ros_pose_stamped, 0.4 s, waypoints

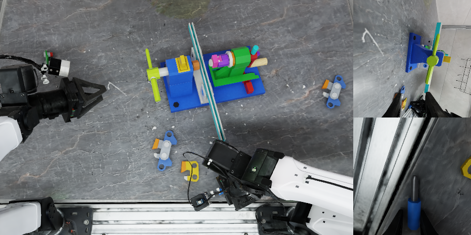R 78 -136 17, -6 11 -99, 91 41 -1, 24. L 300 188 117, 41 -78 -47, 22 -42 88, 33. Camera 3 6 815, 32 -1 -95, -1 -100 1
right_pose: {position: {x: 0.0778, y: -0.1358, z: 0.0168}, orientation: {x: -0.540, y: -0.839, z: -0.029, w: 0.052}}
right_gripper: {position: 0.0237}
left_pose: {position: {x: 0.3004, y: 0.1884, z: 0.1166}, orientation: {x: 0.833, y: 0.205, z: 0.124, w: 0.499}}
left_gripper: {position: 0.0332}

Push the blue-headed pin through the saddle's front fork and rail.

right_pose: {position: {x: 0.0812, y: -0.1331, z: 0.0172}, orientation: {x: -0.550, y: -0.833, z: -0.036, w: 0.048}}
right_gripper: {position: 0.0132}
left_pose: {position: {x: 0.3008, y: 0.1884, z: 0.1167}, orientation: {x: 0.833, y: 0.205, z: 0.123, w: 0.499}}
left_gripper: {position: 0.0336}
